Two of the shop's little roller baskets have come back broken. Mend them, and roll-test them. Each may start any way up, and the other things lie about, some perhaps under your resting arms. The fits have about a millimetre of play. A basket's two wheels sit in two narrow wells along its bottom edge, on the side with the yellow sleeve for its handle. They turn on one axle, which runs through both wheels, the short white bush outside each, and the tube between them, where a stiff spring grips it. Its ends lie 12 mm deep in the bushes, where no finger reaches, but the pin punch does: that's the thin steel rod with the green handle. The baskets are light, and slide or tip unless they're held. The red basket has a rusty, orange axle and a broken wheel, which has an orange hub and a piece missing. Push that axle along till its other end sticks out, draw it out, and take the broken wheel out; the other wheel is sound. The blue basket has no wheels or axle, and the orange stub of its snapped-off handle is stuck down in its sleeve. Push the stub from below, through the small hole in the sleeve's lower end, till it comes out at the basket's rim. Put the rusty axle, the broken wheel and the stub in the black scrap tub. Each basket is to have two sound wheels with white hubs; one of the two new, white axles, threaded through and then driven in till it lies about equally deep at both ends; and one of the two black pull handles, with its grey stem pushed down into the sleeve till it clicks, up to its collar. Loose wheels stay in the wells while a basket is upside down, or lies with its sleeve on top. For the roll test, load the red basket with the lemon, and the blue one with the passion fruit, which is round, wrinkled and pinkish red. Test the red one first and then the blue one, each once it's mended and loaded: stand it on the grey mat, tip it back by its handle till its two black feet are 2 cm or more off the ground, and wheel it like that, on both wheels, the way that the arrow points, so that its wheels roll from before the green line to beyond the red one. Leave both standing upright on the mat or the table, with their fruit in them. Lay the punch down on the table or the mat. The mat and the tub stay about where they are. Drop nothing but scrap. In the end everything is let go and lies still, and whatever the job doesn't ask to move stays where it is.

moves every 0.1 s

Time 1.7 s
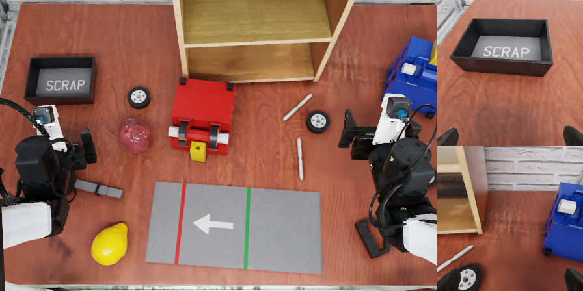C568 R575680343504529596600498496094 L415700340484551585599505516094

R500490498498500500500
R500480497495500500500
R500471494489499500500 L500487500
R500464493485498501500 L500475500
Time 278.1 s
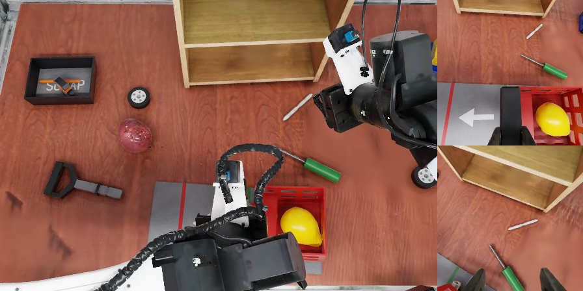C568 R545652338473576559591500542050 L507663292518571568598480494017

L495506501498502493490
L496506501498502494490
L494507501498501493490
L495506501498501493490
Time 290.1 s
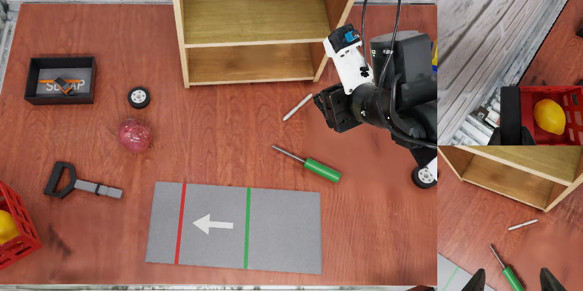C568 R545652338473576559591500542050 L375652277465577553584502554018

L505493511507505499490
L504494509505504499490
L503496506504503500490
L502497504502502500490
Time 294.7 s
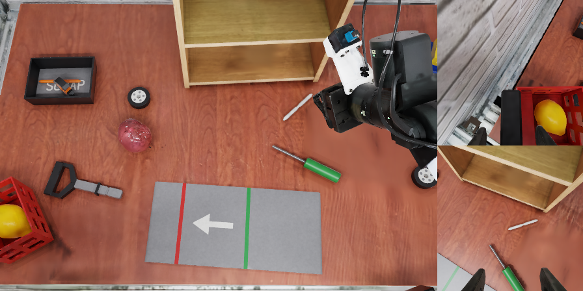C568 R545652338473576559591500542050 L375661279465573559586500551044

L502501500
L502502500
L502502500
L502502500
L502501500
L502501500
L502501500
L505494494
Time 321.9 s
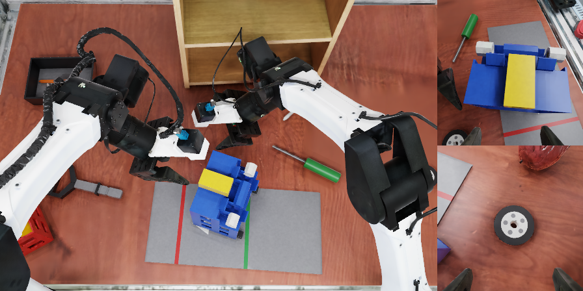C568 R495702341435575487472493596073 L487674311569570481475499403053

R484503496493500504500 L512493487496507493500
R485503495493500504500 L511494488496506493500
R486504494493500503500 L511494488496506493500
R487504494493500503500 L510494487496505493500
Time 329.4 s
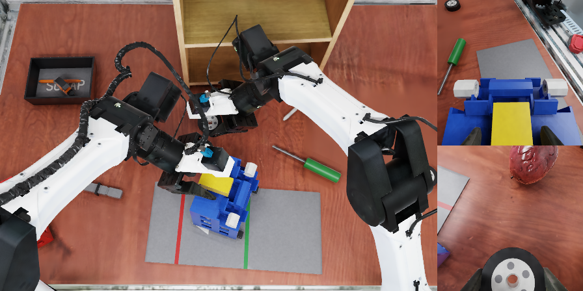C568 R494693343435576490472488595051 L499678305574562474466501406053

R536464503513497493490
R537465501513497492490
R541464500514497491490
R536467500513497493490
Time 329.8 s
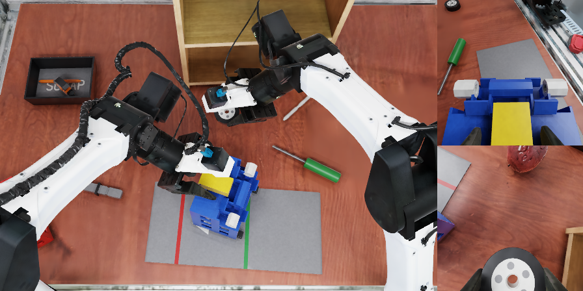C568 R503684345439579498469479593051 L499678305574562474466501406053

R537465499514497493490
R538466496515496492490
R542465495516496490490
R535471495514497491490
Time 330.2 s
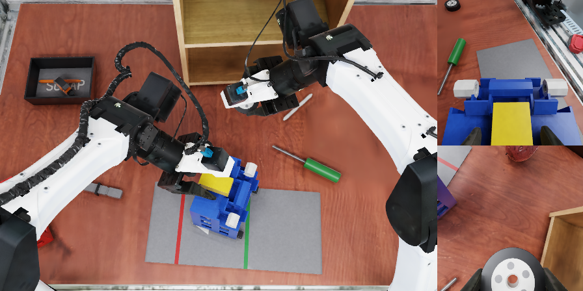C568 R512675346442581507466468588051 L499678305574562474466501406053

R535470492516497491490
R537471489517497490490
R536472488517497490490
R536467486522497489490
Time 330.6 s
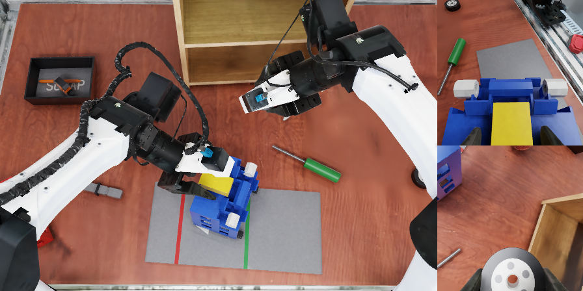C568 R520667344446583516461458582051 L499678305574562474466501406053

R536468480525496488490
R531474471527496487490
R525475468530496487490
R516482466530496488490
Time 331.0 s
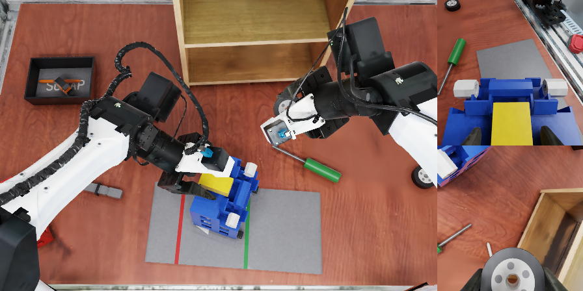C568 R529661332453582532453446570051 L499678305574562474466501406053

R507487465529496488490
R504491475525498490490
R502494478523500491490
R500497478523501492490
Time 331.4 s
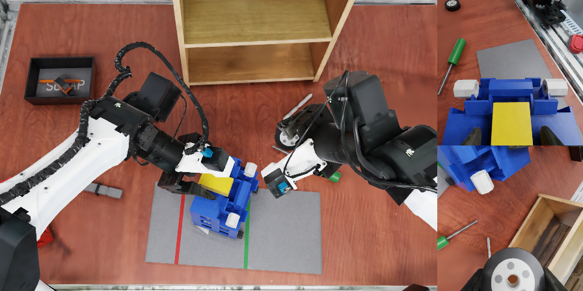C568 R528661319457579544443438555051 L499678305574562474466501406053

R498499471523501493490
R501495483519503495490
R501493486519505497490 L500500500500500500460
R499496484519506497490 L500500500500500500460
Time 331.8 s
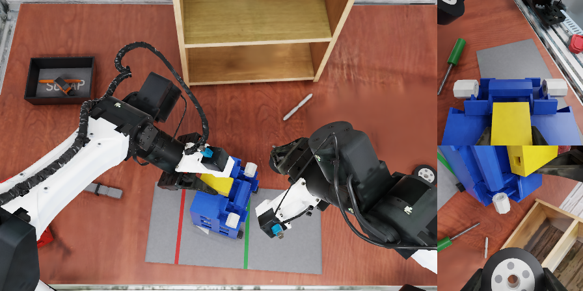C568 R525664308459574553437435543051 L499678305574562474466501406031

R495502472519504496490 L500500500500500500467
R499498480517505498490 L501500500500500500472
R500496484518508499490 L501500500500500500472
R500497486518509499490 L500500500500500500472
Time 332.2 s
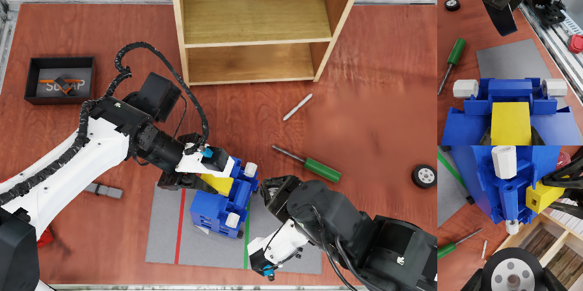C568 R521667296460570559432434532051 L499678305574562474466501406030

R498499482517507499490
R501497488516508500490
R504494496514510502490
R503495503512509503490
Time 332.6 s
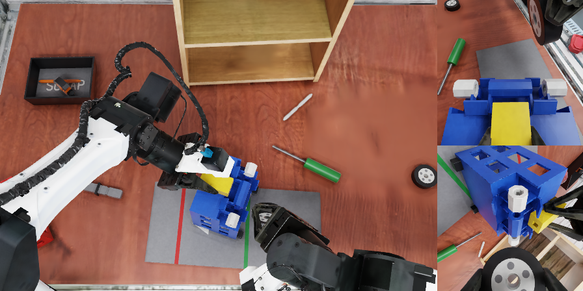C568 R518669288461566564429434525051 L499678305574562474466501406030

R501497508510509503490
R500500510509508503490
R498501508508506502490
R498501507508505502490
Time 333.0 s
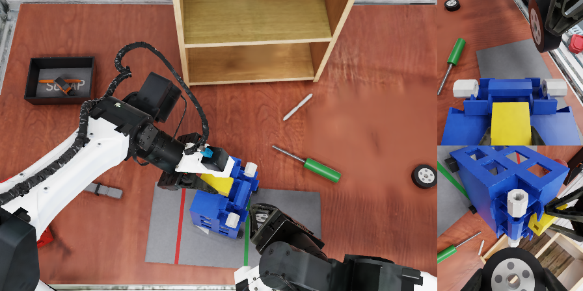C568 R517671289463564567430433525051 L499678305574562474466501406030

R497500507507505502490
R497501507507505502490
R499501507507505502490
R501498506507505502490
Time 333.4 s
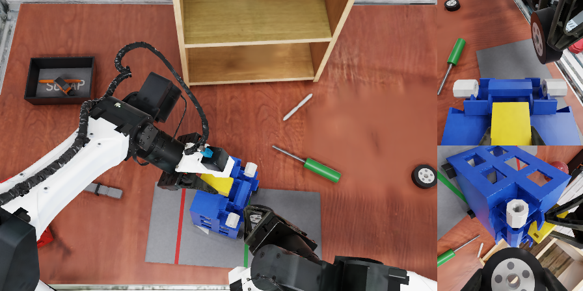C568 R515673289463563568430433524051 L499678305574562474466501406030

R503496506507504502490
R503494506506504502490
R504495507506504502490
R505495506506504502490
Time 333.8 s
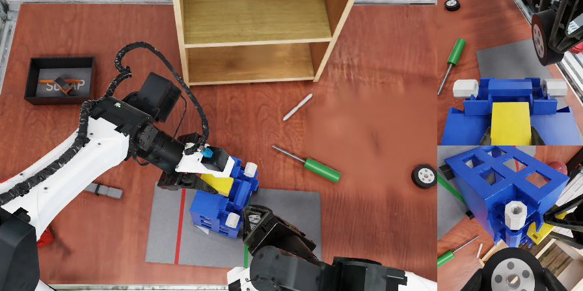C568 R515673289463562569430432524051 L499678305574562474466501406030

R505495506506504501490
R505495506505504501490
R503494505504503502490
R502495503503502502490
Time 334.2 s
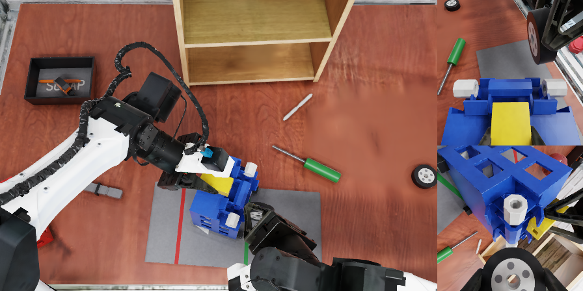C568 R516673290465560572431431523051 L499678305574562474466501406030

R502497501
R501497500
hold
hold
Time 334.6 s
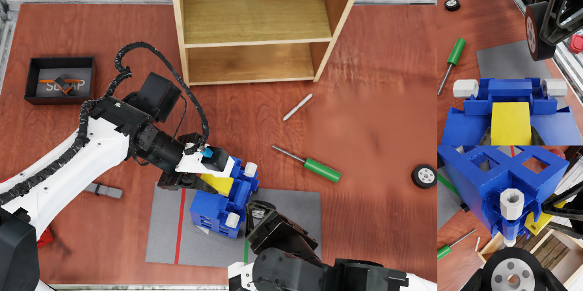C568 R516672290465558573433430523051 L499678305574562474466501406030

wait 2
R496505500498499501490
R493509500496498502490
R490512500494497503490
R488515501493496504490
R488515501494497502490
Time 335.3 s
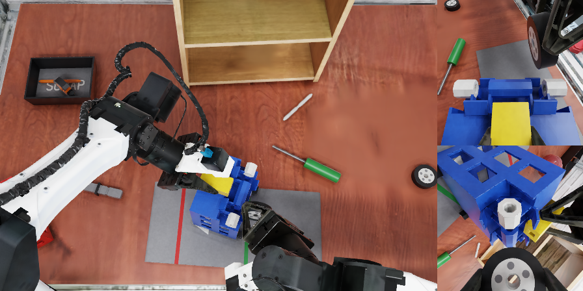C568 R514673290462559571434428523051 L499678305574562474466501406030

R489514501495497501490
R489511501496497501490
R491510502497498501490
R494508502
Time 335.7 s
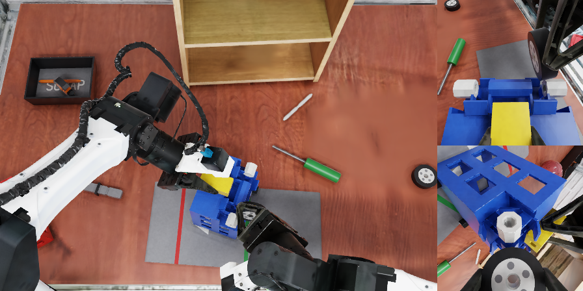C568 R512676291460560570435428525051 L499678305574562474466501406030

R495507501
R497506501
R497507501
R499507503
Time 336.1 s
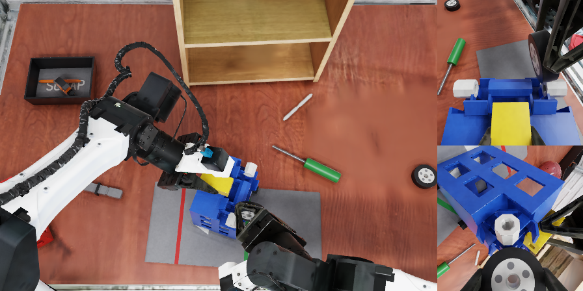C568 R511676291459559569436427525051 L499678305574562474466501406030

R500507505
R501505506
R501504506
R499504504500499498490
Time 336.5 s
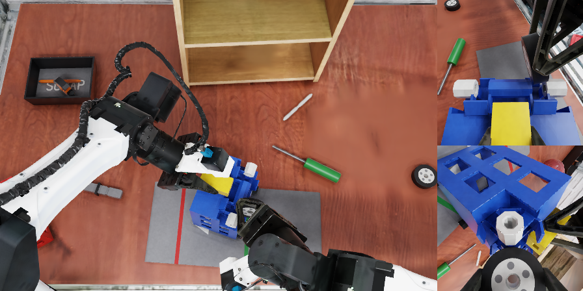C568 R512677293460560569436428526051 L499678305574562474466501406030

R497505502502501498490
R497505501504504497490
R497506501506507496490
R498504500508509496490
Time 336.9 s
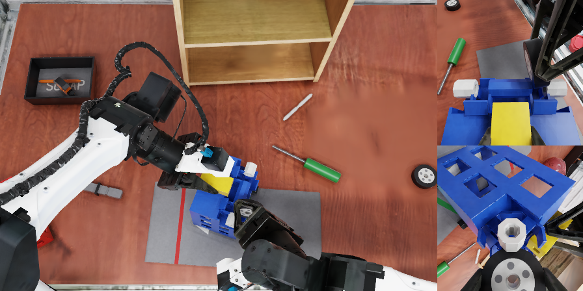C568 R511678292463558573435428524051 L499678305574562474466501406030

R497505500507510496490
R498504500504508497490
R499502501502505499490
hold
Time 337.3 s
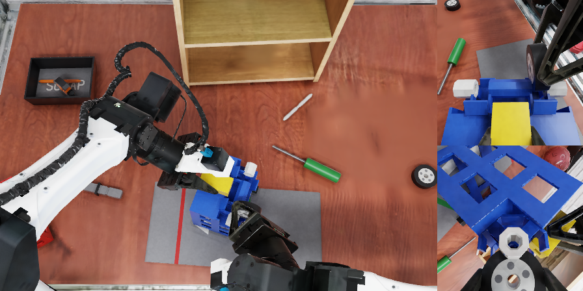C568 R510679292469554578435428524051 L499678305574562474466501406030

hold
hold
R498502501502504498490
R497503500504506497490
R496504500506507496490
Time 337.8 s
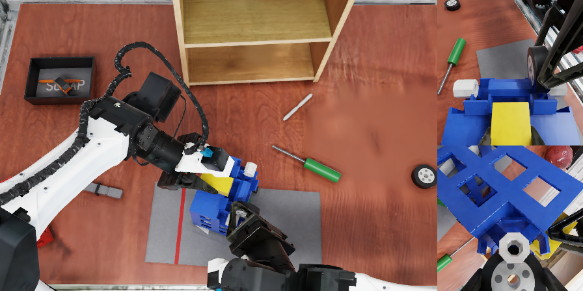C568 R510680292472553580435428525051 L499678305574562474466501406030

R496504500507507497490
R498500500505505498490
R498496501504503500490
R499496501502501500514
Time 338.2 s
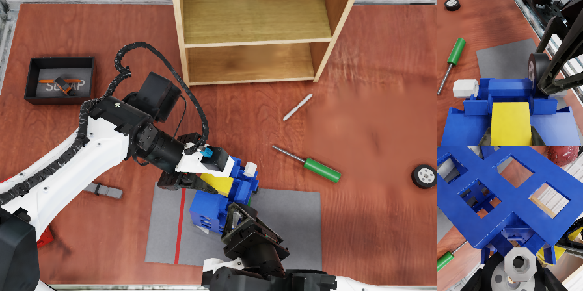C568 R509681292477550583434429525051 L499678305574562474466501406030

R499496500502501500512
R499496500502500500511
R499496500
R499497501
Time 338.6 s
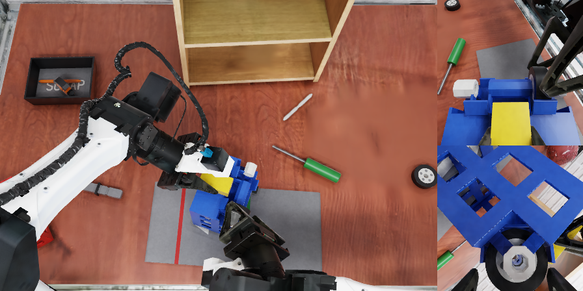C568 R509681292477549584435428524063 L499678305574562474466501406030

R499497501
R504491494
R510484488
R522474481499501501500
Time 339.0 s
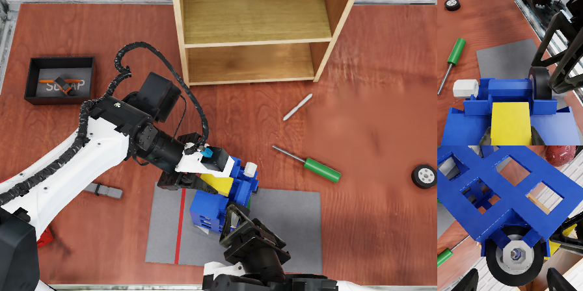C568 R509679290476549584434429523063 L499678305574562474466501406030

R533466479498504504500
R542471490496509509500
R548483501495512513500
R552494509494515515500
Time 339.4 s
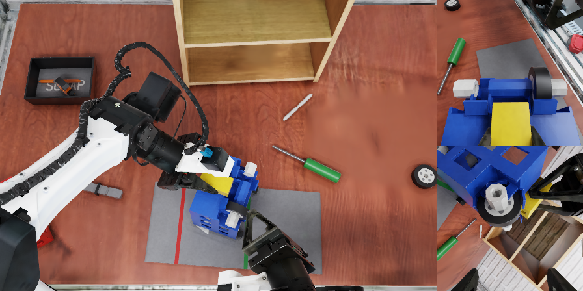C568 R518667286474547584446420528063 L499678305574562474466501406030

R552501511493515516500
R551507511492515516511
R547510510491514517511
R544514508490513518506
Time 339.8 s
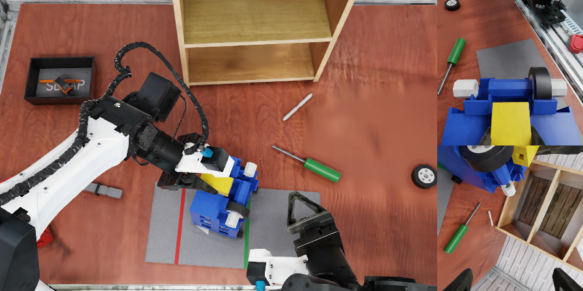C568 R531664290478545586467413537073 L499678305574562474466501406030

R541517507489512518500
R539519506489511519500
R538520505489510519500
R536521504489509520500
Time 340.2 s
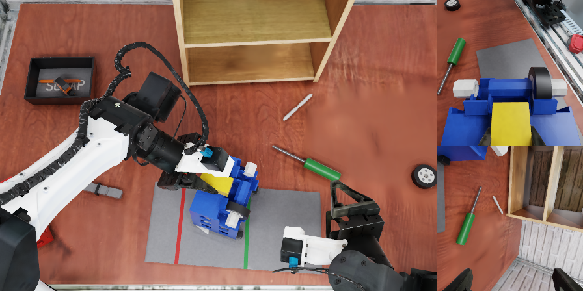C568 R547665295482546587497411546073 L499678305574562474466501406030

R533522504490507520500
R530523504490506520500
R526525503490504520500
R521523503491502521500
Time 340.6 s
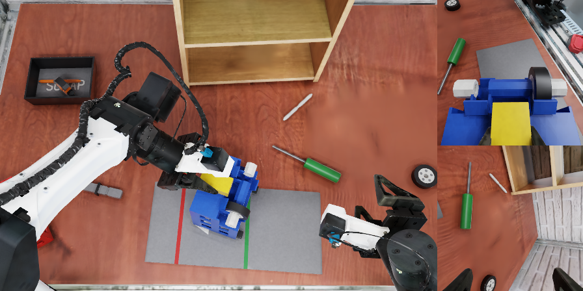C568 R564669298490548587526416548073 L499678305574562474466501406030

R517522503492500522500
R513521505493497523500
R509520506495495524500
R506518508498493525500
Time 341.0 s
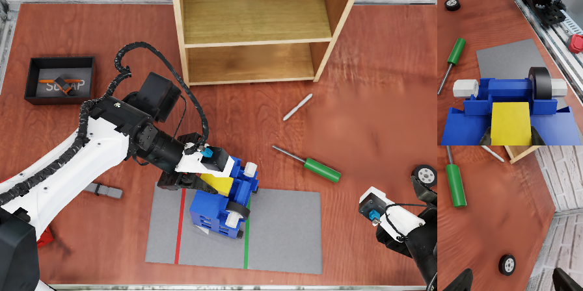C568 R580675300499554584551428547073 L499678305574562474466501406030

R503517510500492525500
R504517512500492525500
R507516514501494525500
R511516514503496525500
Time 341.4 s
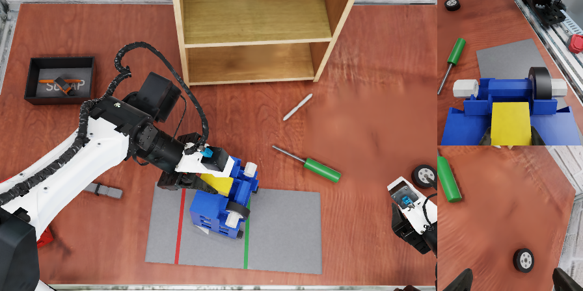C568 R589683303492559580571446546073 L499678305574562474466501406030

R514516515504499524500
R505508511507497517500
R507507512507498516500
R513510511506501517500
